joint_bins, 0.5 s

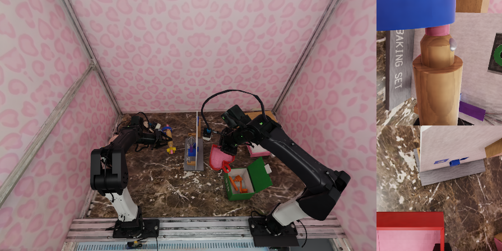R joints 39 88 99 -74 -5 -36, 262 -72 271, 27 34 -90, 95 -27 18, 3. L joints 2 104 73 -42 61 -20, 372 167 160, 17 -87 -46, 11 -45 89, 28. Camera -114 59 873, 64 1 -77, -1 -100 -2

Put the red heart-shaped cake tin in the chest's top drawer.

91 139 143 122 134 136 0 128 128 127 128 127 127 63
